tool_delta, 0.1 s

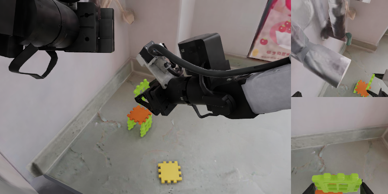R -6 359 382, -68 51 53, 61 -3 80, 54. L -118 180 346, 4 55 84, 100 1 -6, 92. Camera 494, -2 70 71, 100 2 0

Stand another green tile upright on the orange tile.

R495485514508508499495 L500500500500500500500
